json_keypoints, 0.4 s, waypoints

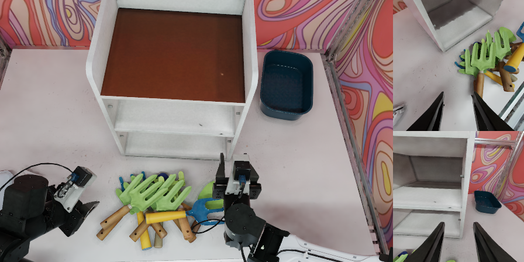R 258 -153 192, 100 -3 -7, -3 -100 2, 50. L 187 194 117, 53 -44 -73, -68 -73 -5, 50. Camera -18 -29 867, 46 -5 -89, -2 -100 5
{"right": {"points": [138.2, -150.0, 200.1, 258.7, -118.2, 190.8, 256.9, -188.4, 192.3]}, "left": {"points": [123.8, 246.6, 204.8, 163.5, 168.9, 115.4, 210.7, 219.9, 119.1]}}

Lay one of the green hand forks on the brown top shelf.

{"right": {"points": [140.3, -148.8, 209.7, 261.9, -120.6, 203.5, 257.9, -190.3, 203.3]}, "left": {"points": [104.3, 233.7, 215.2, 133.4, 156.7, 122.5, 179.9, 197.5, 123.9]}}
